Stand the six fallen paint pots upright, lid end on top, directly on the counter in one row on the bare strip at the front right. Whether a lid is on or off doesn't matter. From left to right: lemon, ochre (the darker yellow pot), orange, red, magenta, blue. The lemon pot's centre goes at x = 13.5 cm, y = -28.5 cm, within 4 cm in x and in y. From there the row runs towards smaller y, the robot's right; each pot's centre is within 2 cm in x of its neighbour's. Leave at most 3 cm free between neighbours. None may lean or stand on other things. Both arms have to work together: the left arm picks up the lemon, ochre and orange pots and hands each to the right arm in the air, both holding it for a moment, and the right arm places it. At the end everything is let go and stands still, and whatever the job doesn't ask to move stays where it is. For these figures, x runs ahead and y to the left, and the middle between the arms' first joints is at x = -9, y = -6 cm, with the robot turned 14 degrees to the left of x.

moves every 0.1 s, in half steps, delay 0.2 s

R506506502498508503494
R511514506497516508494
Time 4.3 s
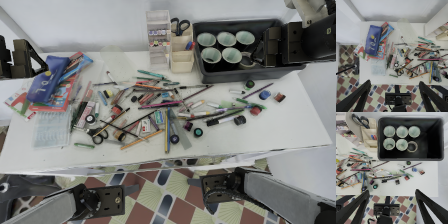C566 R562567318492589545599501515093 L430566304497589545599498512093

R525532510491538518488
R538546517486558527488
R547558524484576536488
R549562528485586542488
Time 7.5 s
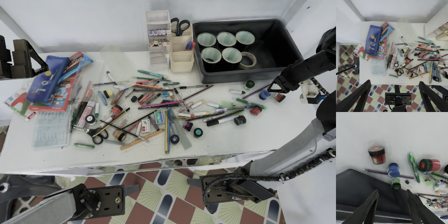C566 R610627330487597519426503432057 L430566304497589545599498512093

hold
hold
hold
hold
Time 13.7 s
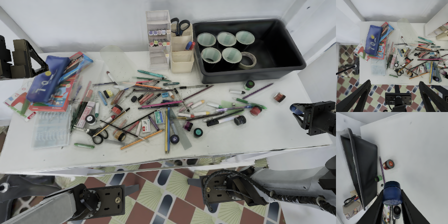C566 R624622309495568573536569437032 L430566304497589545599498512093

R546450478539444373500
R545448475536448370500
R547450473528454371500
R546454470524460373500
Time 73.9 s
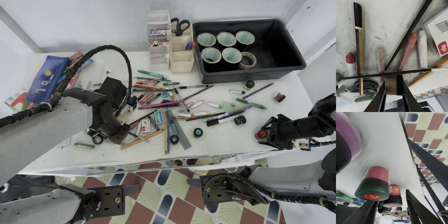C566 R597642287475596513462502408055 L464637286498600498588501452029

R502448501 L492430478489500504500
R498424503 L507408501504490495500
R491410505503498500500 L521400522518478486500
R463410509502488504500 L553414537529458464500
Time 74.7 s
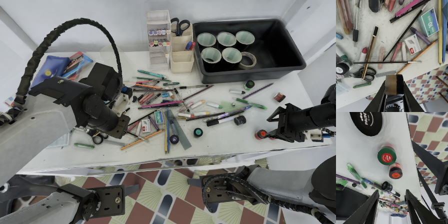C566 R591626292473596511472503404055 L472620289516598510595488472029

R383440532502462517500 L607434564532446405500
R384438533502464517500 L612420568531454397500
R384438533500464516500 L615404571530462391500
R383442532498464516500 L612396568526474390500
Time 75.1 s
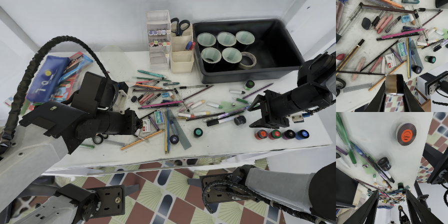C566 R575620298466594504494502400055 L483618293542587526590458494029

R383448532494464518500 L608388563524484392500
R385450529492466517500 L600388554519494398500
R386450528492466517500 L592394545517502404500
R391458516492474514500 L582410542512506417500
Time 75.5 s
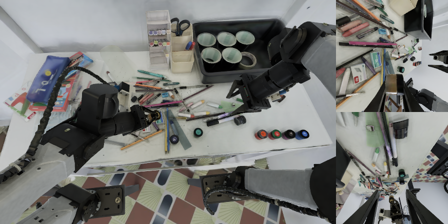C566 R556612306460592496518503402055 L496614298571559539562422507029

R394466505491480511500 L576422540511506427500
R404478493491492508500 L577446535507508447500
R411484491493498505500 L577470528501510463500
R433488491496504505500 L566470526507508475500
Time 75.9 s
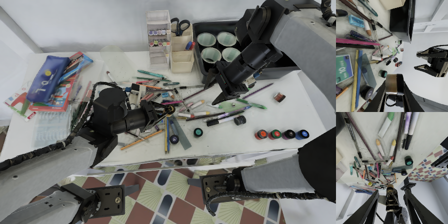C566 R538608311457590487534503406055 L508614302586536536533407515029

R452488500499506504500 L555458533513504480500
R472490506501508506500 L535444533521500483500
R484490508502506504500 L520444529521498486500
R488490506 L510450526520496488500
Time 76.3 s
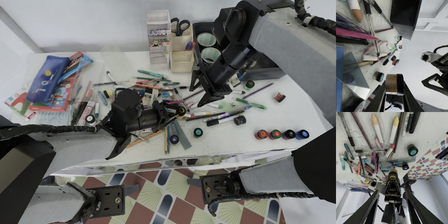C566 R527607309457589484535500406055 L517618303590531529526406521029

R489490504 L507454526520496491500
R489490504 L507456526519496492500
R492490504 L509458525519496492500
R492490504 L507462521516496492500
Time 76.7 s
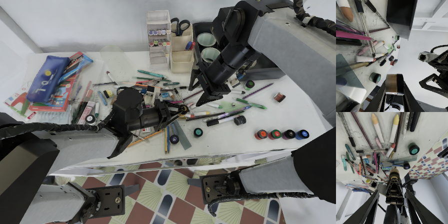C566 R527607309456589484533500406055 L518616304591529530524405520029

R496492502 L503472515512498494500
R497496500 L502486507507498498500
L500492503
hold
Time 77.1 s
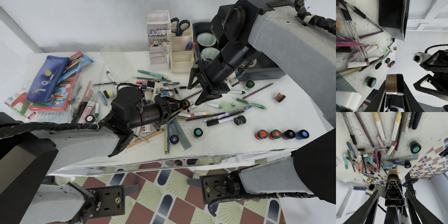C566 R526606310455588485534501406055 L518612306591525533521403514029

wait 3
R498506499
R497512498
R491530495
R485548490
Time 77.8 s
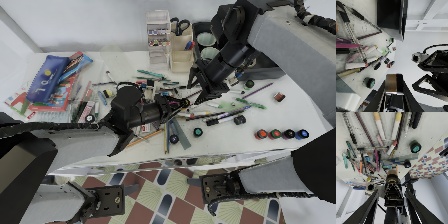C566 R526606310455588486534502406055 L518612306591524534521403514030

R481558485
R480556489
R485542496 L500504500
R490528500 L500504500
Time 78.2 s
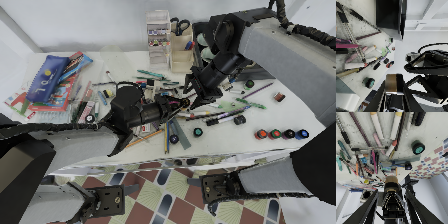C566 R523614308456588483535500406055 L518611306591524534521403513030

R494516501
R498510499
R502508494
R503508492
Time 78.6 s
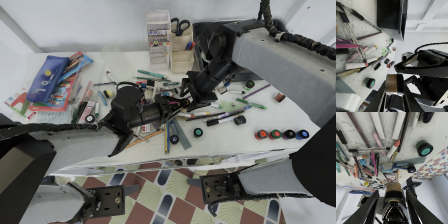C566 R521616309455588485534502406055 L518611306591524534521403513030

R505508491
R503508490
R505506491
R502502494
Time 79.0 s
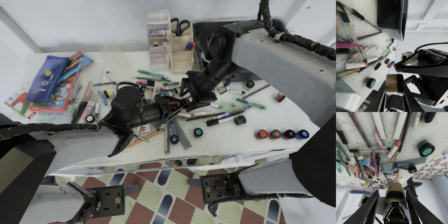C566 R521617308455588485534501406055 L518611306591525533521403513030

hold
hold
hold
hold
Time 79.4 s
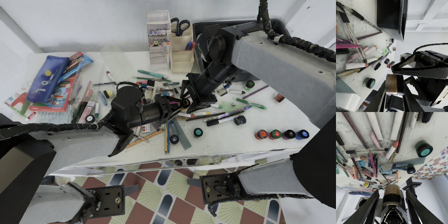C566 R521617308455588485534501406055 L518611306591524534521403513030

hold
hold
R500500500500500500460
R500500500500500500460
R500500500500500500463
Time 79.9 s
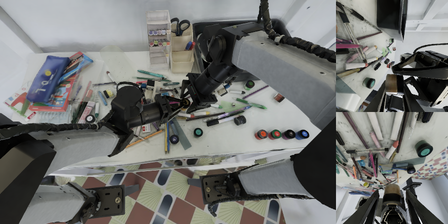C566 R521617308455588485534501406046 L518611306591524534521403513030

R500500500500500500468
R500500500500500500468
R500500500500500500468
hold
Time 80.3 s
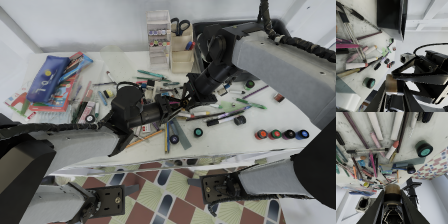C566 R521617308455588485534501406032 L518611306591524533521403513029

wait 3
R500500500500500500504 L500502500500500500518
L500500500500500500518
L500502500500500500512
hold
hold
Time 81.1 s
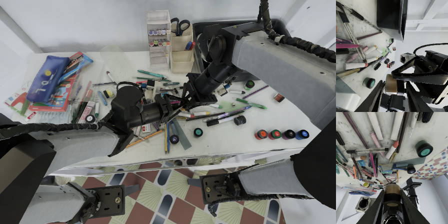C566 R521617308455588485534501406032 L518611306591524533521403513046

hold
L494500498
L488498496
R513498506 L465494490
R527498511 L442490480500500503500
R557498512500506497500 L416494484496492512500
R587498510500510497500 L406502490491486521500
R613506490502522491500 L400522507482478539500
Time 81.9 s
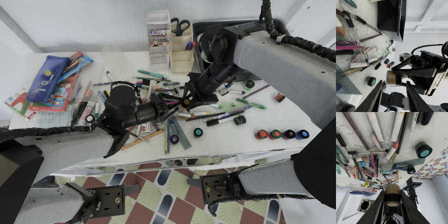C566 R524617309455588486532502405032 L511608307590524537521403512046

R627514468503530487500 L394546518471474553500
R633522447502538484500 L386558532462470567500
R636524447502542481500 L372564536456468578500
R638530448502546478500 L357572532449474587500
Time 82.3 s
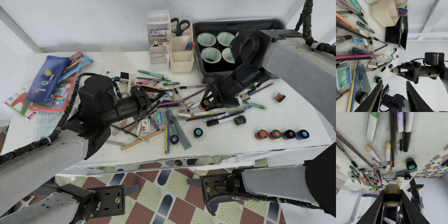C566 R544618305455589496512502401032 L497605313578540548536408519046

R639532450500546477500 L345578525440478592500
R637534450497544478500 L338586518427488595500
R638534448497542478500 L337586503419496596500
R618542453495534481500 L340578493414508590500
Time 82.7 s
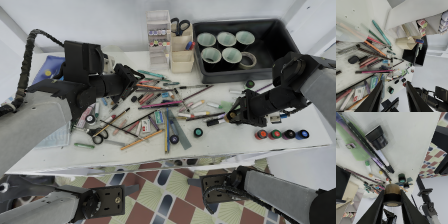C566 R563622297461592508485502401032 L480607326552569550559429537046

R599550459494526482500 L343570483410516582500
R564558474496512486500 L368568464418518565500
R540566485496502489500 L391568447426518551500
R524558496496496492500 L431558430441514533500
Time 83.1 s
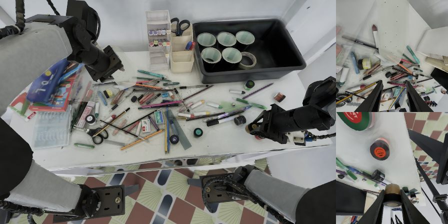C566 R582629288472595515460502409032 L457616341514597521581476553046

R520546501498496493500 L457544435458510521500
R519528505501496493500 L474526446470506512500
R514518501499496494500 L481516457478502508500
R511512499497496495500 L484514462479500507500
